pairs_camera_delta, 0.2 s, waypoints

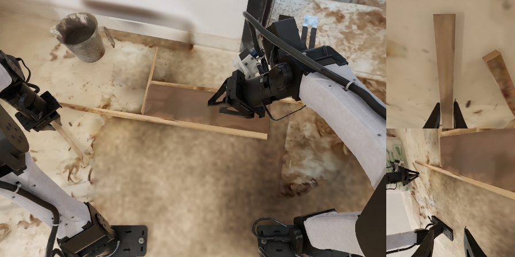R 56 -51 614, -69 21 69, 71 36 60, 34. L -388 -10 774, 7 41 91, 71 -66 24, 15. Camera 704, -5 -39 -92

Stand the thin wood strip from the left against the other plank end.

R: position x=-7 y=+0 z=+1 rotation rx=+0.6 ry=+0.5 rz=-0.4 grip=-1 | L: position x=+28 y=-27 z=-36 rotation rx=+5.8 ry=+5.5 rz=+3.7 grip=-15
